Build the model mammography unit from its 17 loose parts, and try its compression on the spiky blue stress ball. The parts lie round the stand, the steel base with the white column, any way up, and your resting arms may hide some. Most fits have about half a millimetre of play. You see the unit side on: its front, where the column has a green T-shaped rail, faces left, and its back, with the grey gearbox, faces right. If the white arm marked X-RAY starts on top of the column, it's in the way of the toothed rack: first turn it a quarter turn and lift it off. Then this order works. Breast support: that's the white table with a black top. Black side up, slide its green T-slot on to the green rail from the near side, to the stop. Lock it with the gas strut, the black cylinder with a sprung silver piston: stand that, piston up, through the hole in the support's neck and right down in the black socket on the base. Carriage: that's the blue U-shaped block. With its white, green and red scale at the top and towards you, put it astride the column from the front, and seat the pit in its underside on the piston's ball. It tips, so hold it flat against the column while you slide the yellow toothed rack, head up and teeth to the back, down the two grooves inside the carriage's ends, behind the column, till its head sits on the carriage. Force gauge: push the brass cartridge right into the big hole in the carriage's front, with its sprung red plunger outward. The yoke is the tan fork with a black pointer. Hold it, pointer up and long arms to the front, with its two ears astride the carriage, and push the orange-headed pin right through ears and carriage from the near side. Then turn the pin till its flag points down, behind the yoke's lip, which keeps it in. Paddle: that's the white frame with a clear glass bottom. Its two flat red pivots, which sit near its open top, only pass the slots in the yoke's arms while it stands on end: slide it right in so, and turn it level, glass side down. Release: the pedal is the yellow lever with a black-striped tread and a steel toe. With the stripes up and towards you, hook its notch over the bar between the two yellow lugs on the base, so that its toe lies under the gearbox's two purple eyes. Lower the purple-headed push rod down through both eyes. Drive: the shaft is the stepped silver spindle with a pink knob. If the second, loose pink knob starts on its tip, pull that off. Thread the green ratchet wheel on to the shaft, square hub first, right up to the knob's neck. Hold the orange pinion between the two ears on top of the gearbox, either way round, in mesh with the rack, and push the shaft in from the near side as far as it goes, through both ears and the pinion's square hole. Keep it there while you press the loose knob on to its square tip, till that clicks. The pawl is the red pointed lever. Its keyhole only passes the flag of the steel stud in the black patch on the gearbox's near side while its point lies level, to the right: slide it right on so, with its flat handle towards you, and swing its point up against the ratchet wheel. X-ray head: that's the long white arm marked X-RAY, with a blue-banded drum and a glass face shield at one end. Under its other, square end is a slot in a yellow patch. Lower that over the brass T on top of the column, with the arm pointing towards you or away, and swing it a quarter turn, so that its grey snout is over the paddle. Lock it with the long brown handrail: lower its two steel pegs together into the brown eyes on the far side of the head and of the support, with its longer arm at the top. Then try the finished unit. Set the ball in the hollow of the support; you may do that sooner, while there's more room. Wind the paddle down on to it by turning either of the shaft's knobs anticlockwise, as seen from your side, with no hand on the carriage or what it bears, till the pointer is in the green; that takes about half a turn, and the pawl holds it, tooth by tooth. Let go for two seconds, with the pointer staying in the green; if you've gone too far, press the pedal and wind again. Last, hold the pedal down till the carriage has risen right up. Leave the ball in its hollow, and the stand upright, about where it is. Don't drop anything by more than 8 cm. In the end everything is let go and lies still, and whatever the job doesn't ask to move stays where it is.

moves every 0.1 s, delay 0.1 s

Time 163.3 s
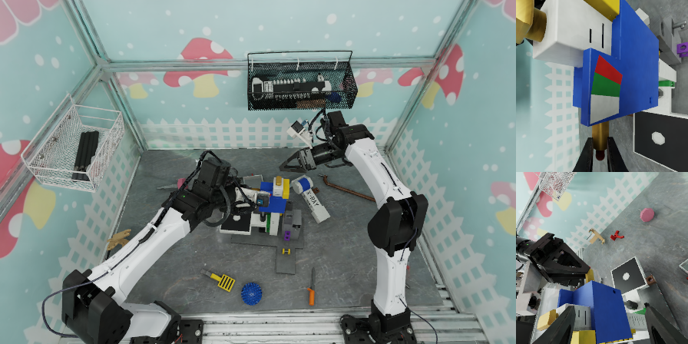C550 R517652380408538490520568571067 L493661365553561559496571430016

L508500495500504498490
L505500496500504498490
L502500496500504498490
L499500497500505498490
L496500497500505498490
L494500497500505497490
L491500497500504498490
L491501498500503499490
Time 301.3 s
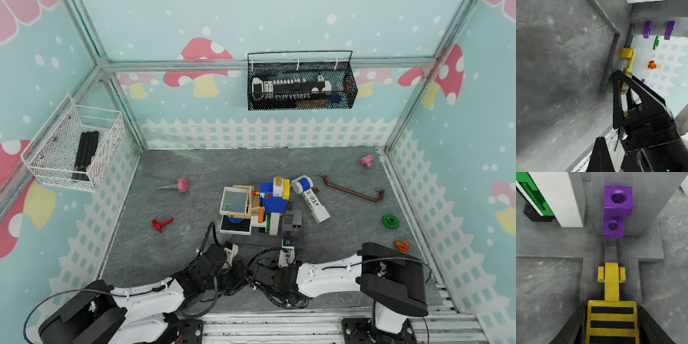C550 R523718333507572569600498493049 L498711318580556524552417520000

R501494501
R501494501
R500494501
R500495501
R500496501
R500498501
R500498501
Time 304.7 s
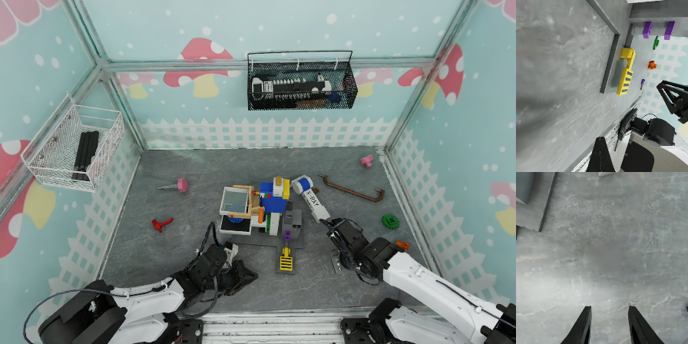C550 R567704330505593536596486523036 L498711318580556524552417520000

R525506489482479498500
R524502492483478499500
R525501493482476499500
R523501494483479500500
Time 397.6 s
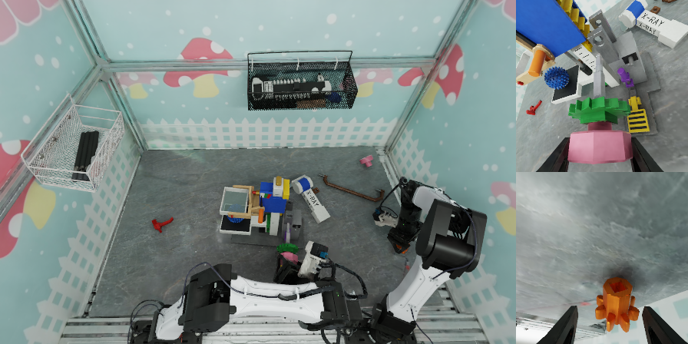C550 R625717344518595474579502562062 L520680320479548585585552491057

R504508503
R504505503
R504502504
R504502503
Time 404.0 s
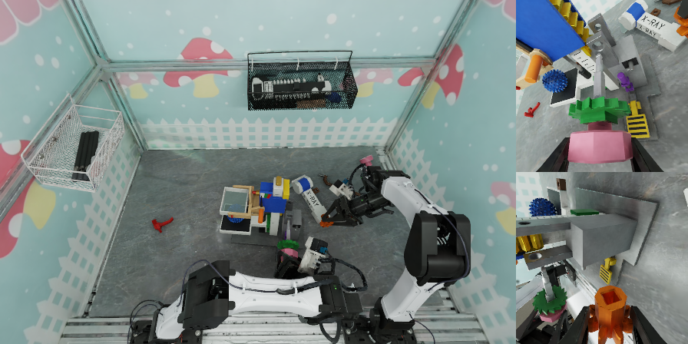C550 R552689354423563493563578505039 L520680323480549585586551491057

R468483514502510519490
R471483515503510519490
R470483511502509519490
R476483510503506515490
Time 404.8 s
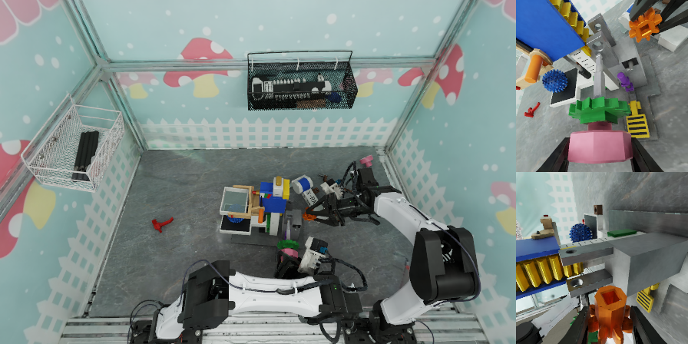C550 R539684357411546506546589493039 L520680323480549585586551491057

R485490504504500508490
R485489504505500508490
R485490503505499508490
R487490503505499507490
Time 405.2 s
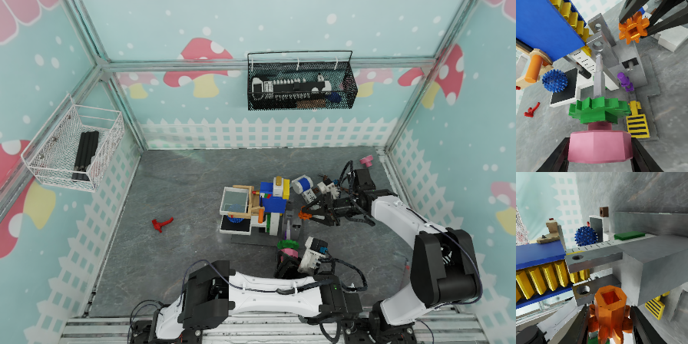C550 R536683358410543508543590491039 L520680323480549585586551491057

R490491503505498506490
R493492502505498506490
R494493501505498505490
R494494500505497505490
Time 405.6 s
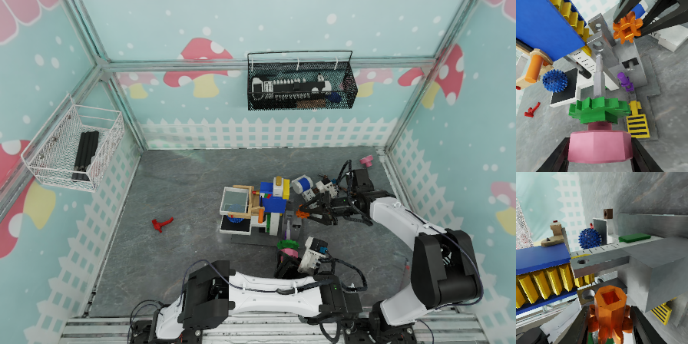C550 R534683359410542509541591491039 L520680323480549585586551491057

R494494499505497505490
R495494500505497504490
R497495500504498503490
R498497501503499501490
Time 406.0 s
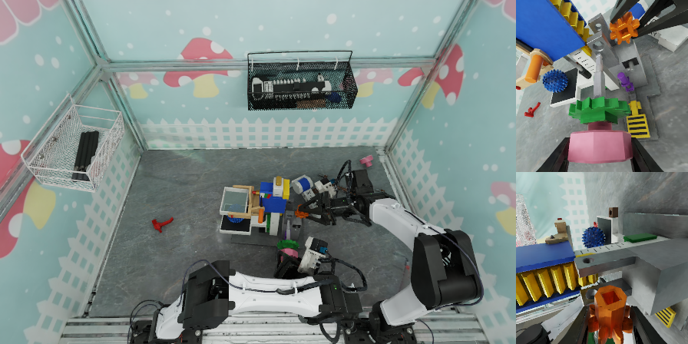C550 R533682359408538508538592494039 L520680323480549585586551491057

hold
hold
hold
hold
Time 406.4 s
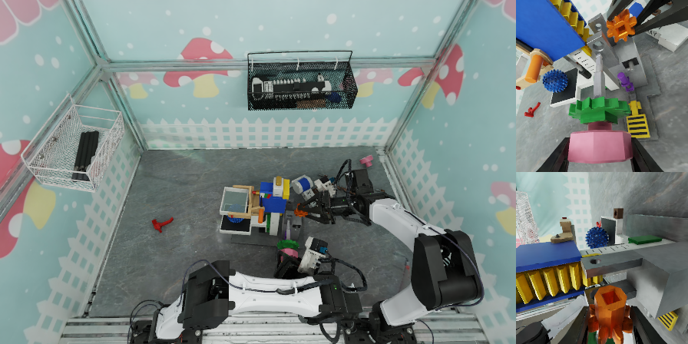C550 R533681359408537509537593496039 L520680323480549585586551491057

R501500501500499500490
R502499502499497500490
R502499502
R502499504
R502501504
R502502504
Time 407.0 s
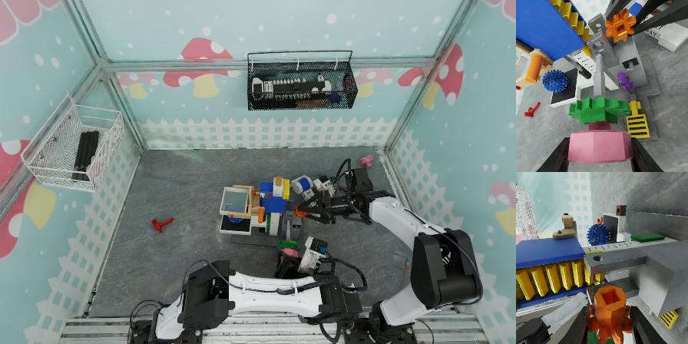C550 R532680358407537506537593498039 L520680323480549585586551491057

R501501504
R501501505
R501501504
R502501503
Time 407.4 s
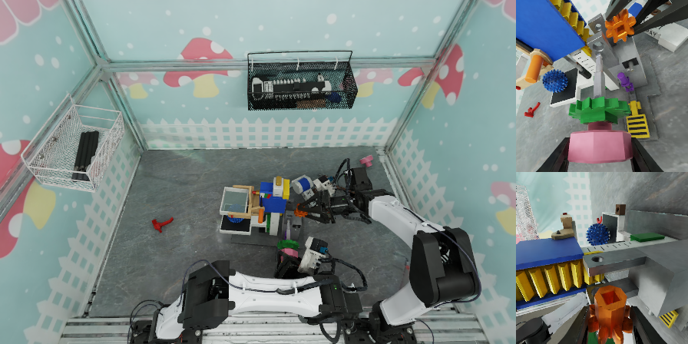C550 R532680359407537505537593497039 L520680323480549585586551491057

R502500501
hold
hold
hold
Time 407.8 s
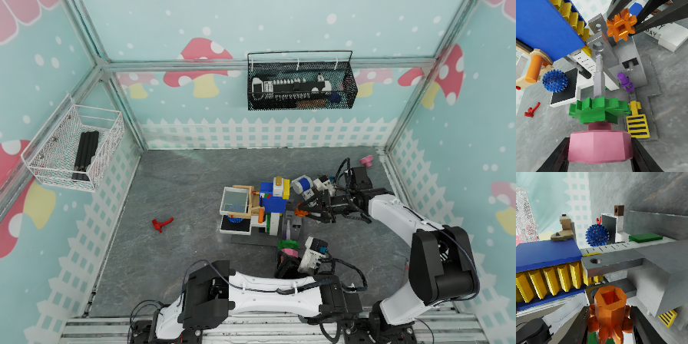C550 R533680359407537505537593496039 L520680323480549585586551491057

R498500500
R496500500
R495500500
R494500501
R493500501
R492501500
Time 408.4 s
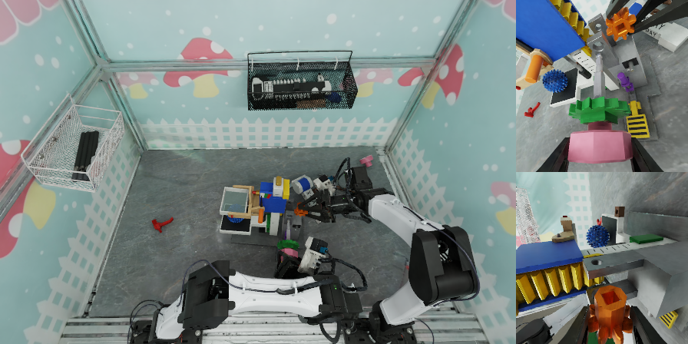C550 R533680359407537506537593496039 L520680323480549585586551491057

R492501500
R492502500
R492502500
R492503500
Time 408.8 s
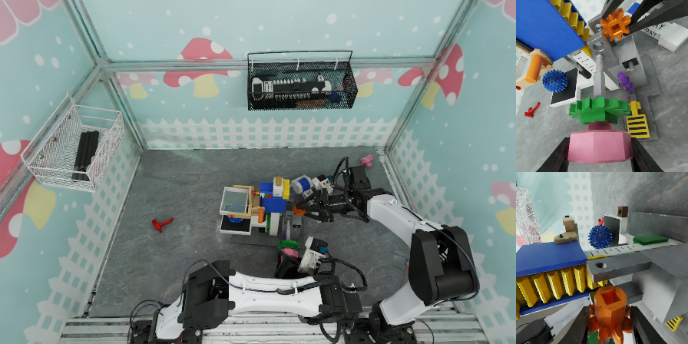C550 R531679360407536505536593497039 L520680323480549585586551491057

R494504500
R496504500
R497505500
R498505500
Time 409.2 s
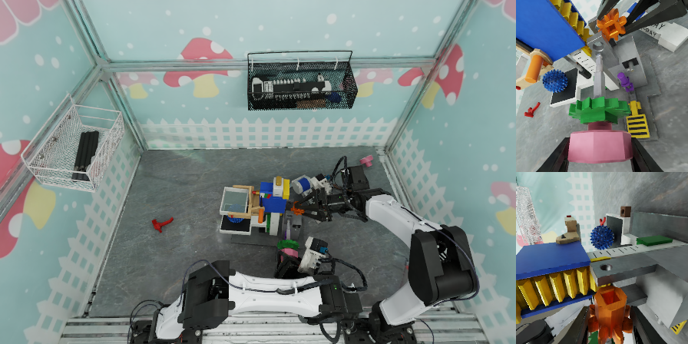C550 R530679360407536505536593497039 L520680323480549585586551491057

R498505499
R499505499
R500504499
R501502499
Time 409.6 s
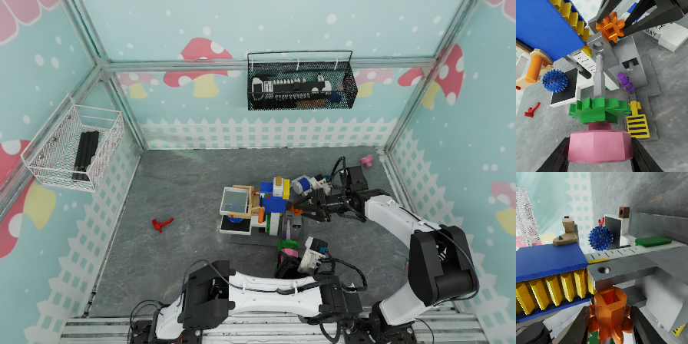C550 R529680360407537506537593497039 L520680323480549585586551491057

hold
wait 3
R497499500
R494500501
R491500502500501501490
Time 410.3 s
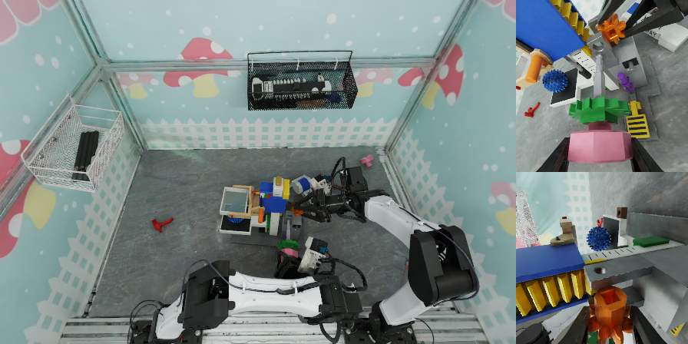C550 R529680360407537506537593496039 L520680323480549585586551491057

R493500502
R494500502
R495498501
R495498502
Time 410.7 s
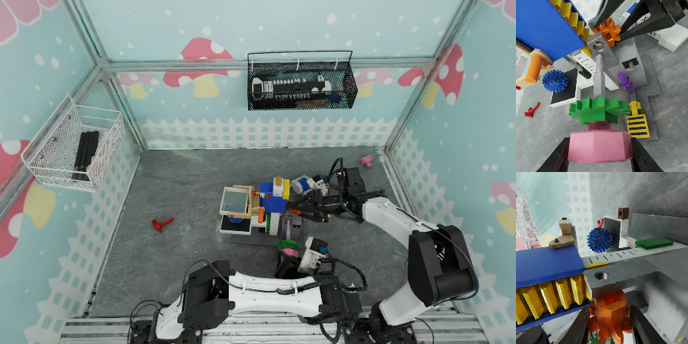C550 R527681360407537507537593496039 L520680323480549585586551491057

R495499502
R496499501
R497499501
hold
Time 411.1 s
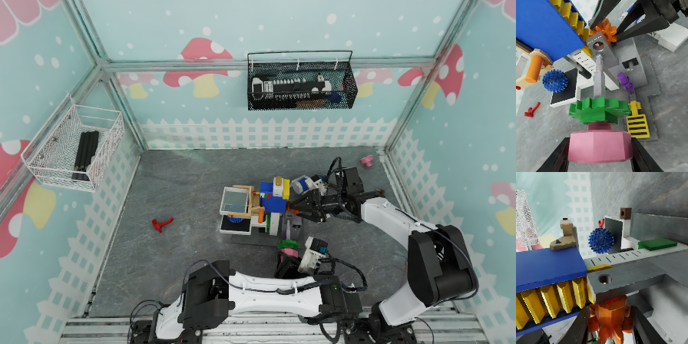C550 R526681360407537507537593496039 L520680323480549585586551491057

hold
hold
R498500501
R497500500
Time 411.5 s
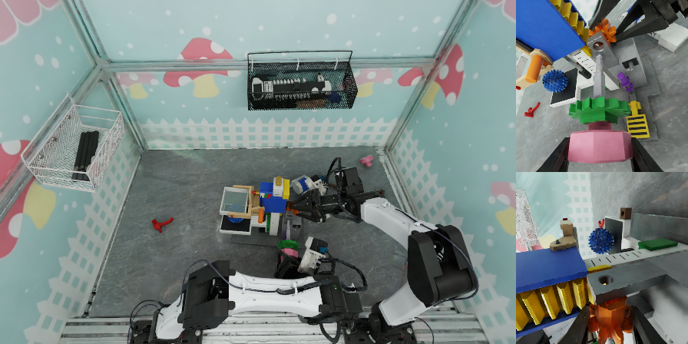C550 R526681360407537507537593495039 L520680323480549585586551491057

R497500501
R496500501
R496500501
R495499502
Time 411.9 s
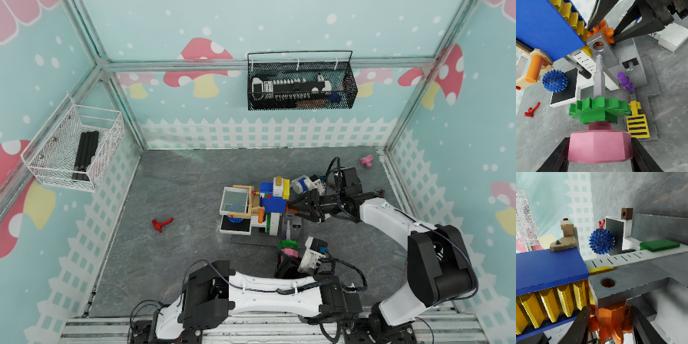C550 R525681360407537507537593496039 L520680323480549585586551491057

R497500501
R498500501
hold
hold
